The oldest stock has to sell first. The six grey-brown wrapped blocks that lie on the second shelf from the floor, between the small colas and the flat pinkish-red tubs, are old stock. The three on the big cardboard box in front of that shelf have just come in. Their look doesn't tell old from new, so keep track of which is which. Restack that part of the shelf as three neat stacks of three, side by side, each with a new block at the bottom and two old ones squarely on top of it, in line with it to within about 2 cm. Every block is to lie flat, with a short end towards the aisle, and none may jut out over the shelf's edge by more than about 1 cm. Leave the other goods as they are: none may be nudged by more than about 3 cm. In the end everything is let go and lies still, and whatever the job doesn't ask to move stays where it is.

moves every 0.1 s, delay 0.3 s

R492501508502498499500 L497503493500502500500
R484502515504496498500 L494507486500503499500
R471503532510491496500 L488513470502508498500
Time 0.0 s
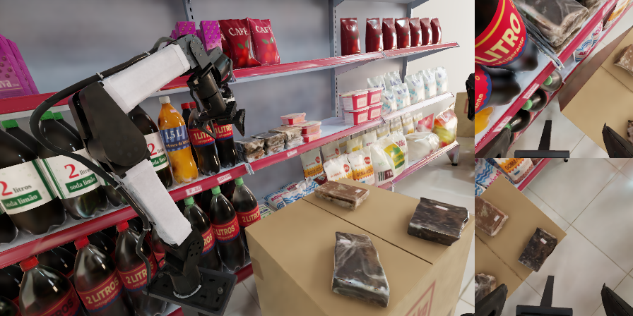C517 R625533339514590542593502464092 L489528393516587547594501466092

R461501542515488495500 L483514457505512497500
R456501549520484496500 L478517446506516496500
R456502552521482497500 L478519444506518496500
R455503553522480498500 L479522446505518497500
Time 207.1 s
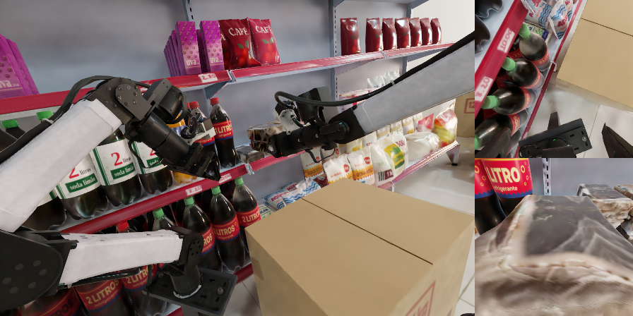C517 R523544394455530584588500547070 L473544358536582545578501437091

R488501543
R487504545
R485506545
R484506544
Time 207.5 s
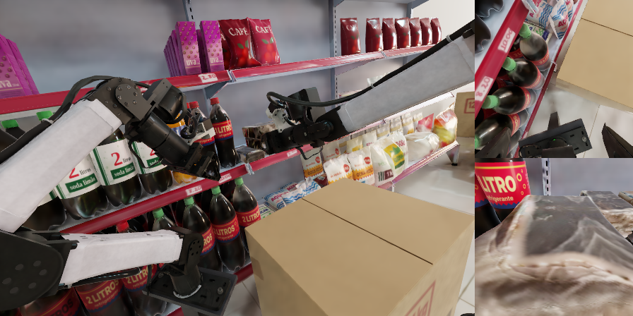C517 R518542402455528585588501547070 L473544358536582545578501438091

R486506541
R488505539
R492504534
R494504531
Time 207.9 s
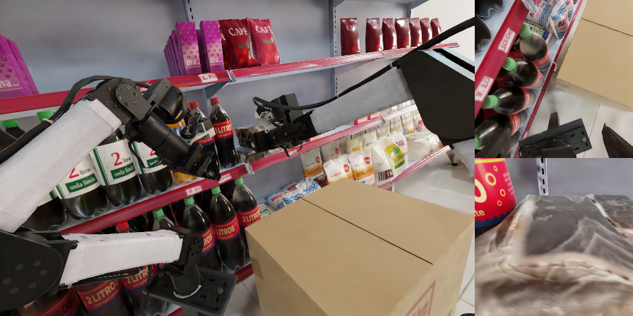C517 R511545418456529585589501546070 L473544358536582546578501438091

R498504524
R500505519
R504508512
R506511507
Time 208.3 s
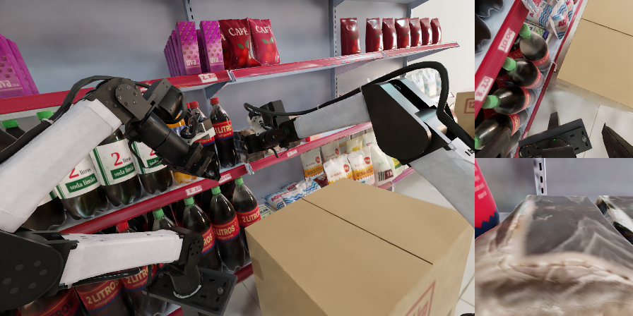C517 R504549429456530584589501546070 L473544358536582546578501438091

R506517504
R506524502
R505527499497499497490
R504531497495499496490
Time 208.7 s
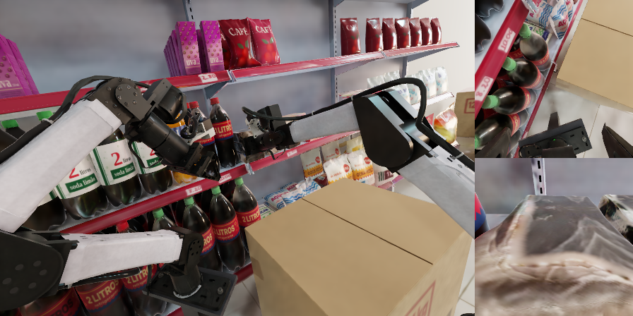C517 R503550432455528585589501546070 L473544358536582546578501438091

R505530497495499496490
R506527497495499496490
R506526497495499496490
R506526497495499496490
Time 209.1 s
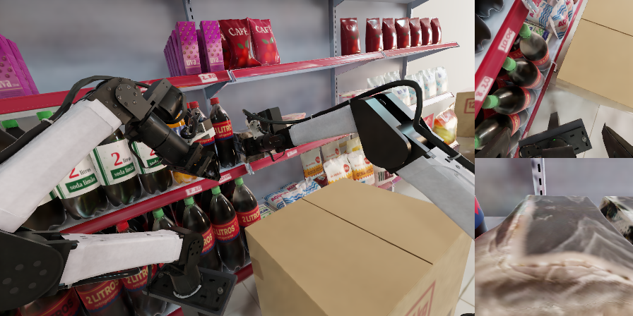C517 R502551433455525586589502546070 L473544358536582546578501438091

R506526497495499496490
R506526497495499496490
R505525496494499496490
R505525496494499495490
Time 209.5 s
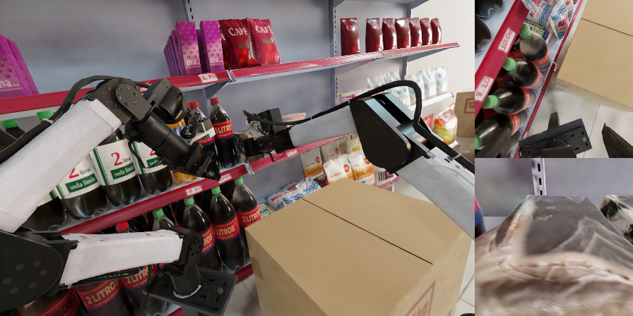C517 R502551433455524586589502546070 L473544358536582546578501438091

R505524496494499495490
R504523497494500495490
R503523499495500496490
R503522499495500496490
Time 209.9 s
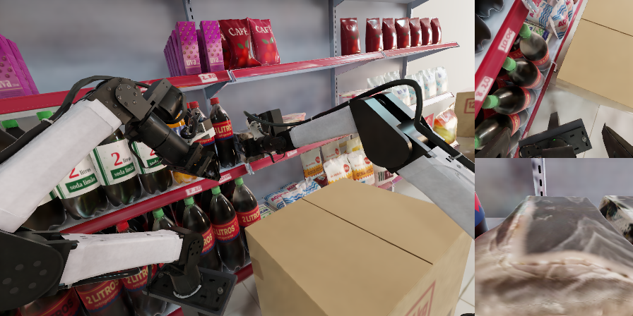C517 R502551433454524586588502547070 L473544358536582546578501438091

R502522500495500496490
R502521500496500496490
R501519501496501497490
R501519501496501497490
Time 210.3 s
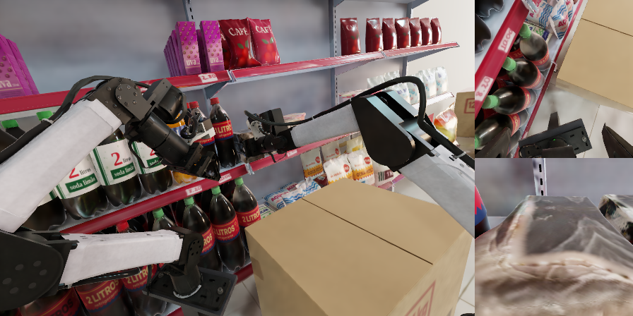C517 R503551432454524585588502547070 L473544358536582546578501438091

R501518501497501497490
R501518501497500498490
R500518501497500498490
R498506500497500498520
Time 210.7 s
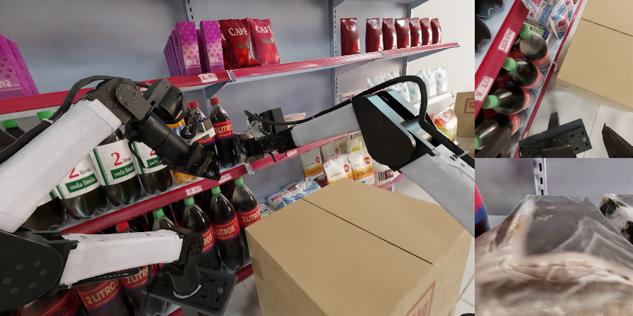C517 R503551432454525585588501547070 L473544358536582546578501438091

R496493499497501498520
R496488500498501498516
R494467505505501504500
R493462505508501507500
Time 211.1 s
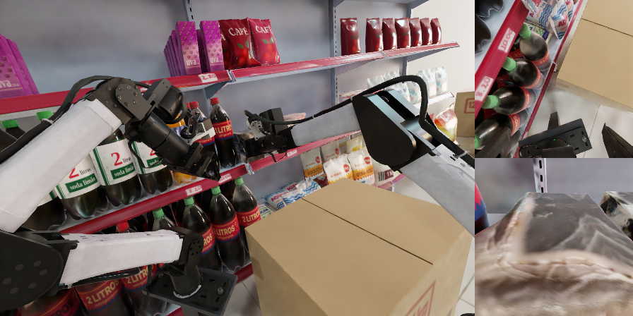C517 R504557430455535582587500548088 L473544358536582546578501438091

R494471502507502507500
R496475495506502506500
R498475489505502506500
R502471481505502506500
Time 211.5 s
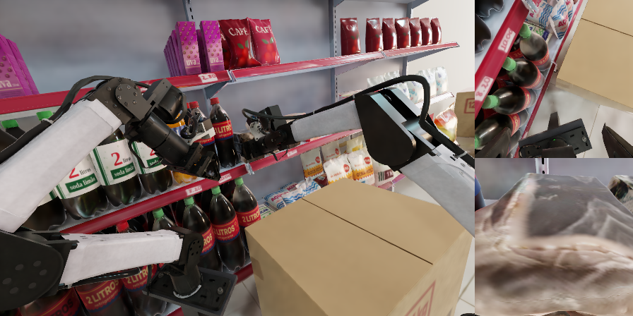C517 R504554430455536582587498549088 L473544358536582546578501438091

R503458476508502508500
R508449467510501509500
R512449459509501509500
R526452455508501508500
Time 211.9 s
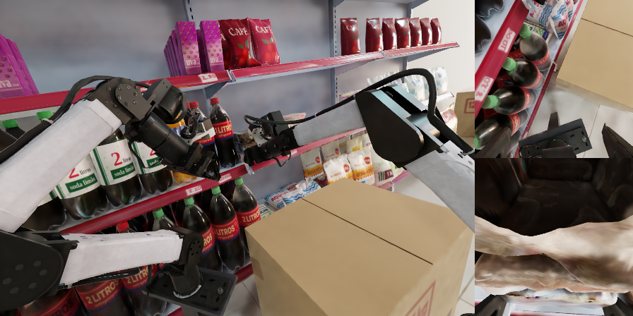C517 R507560426457540581588498548088 L473544358536582546578501438091

R538453455507501508500
R541454460507501508500
R541453466508501508500
R529458476508500508500
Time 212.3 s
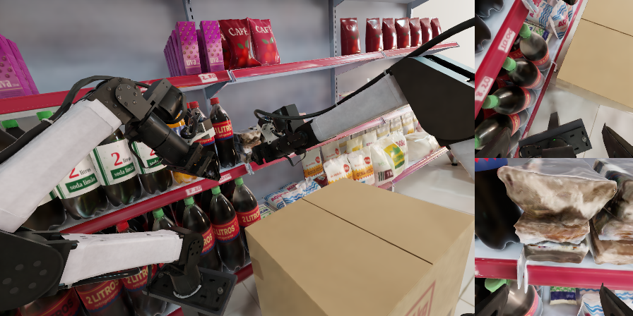C517 R516554410457538582588497548088 L473544358536582546578501438091

R517464482507499508500
R506470490506498507500
R501473495506499507500
R498474499506499507500
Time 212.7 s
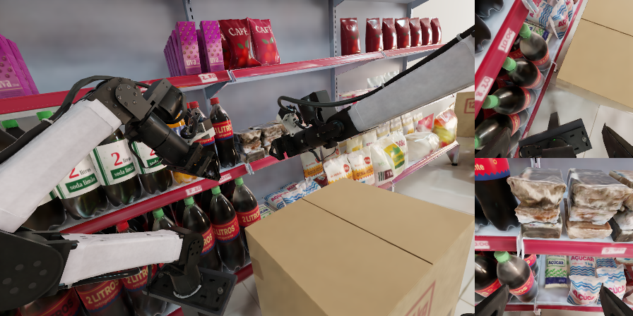C517 R529549400458536583589498546088 L473544358536582546578501438091

R496474500506499507500
R496473501506499507500
R496472502506500507500
R497472502506500507500
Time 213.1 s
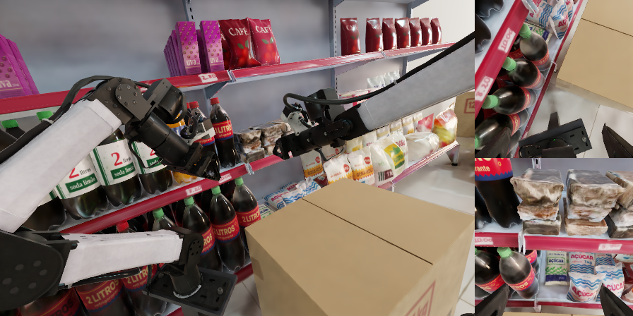C517 R531548398457536583588498547088 L473544358536582546578501438091

R497475502505500506500
R498481502504500505500
R498486502503500504500
R498490502
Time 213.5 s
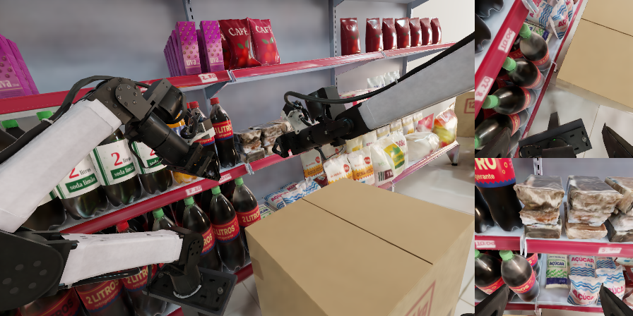C517 R531545398456532584588499547088 L473544358536582546578501438091

R499492502
R499493502
R500495501
hold
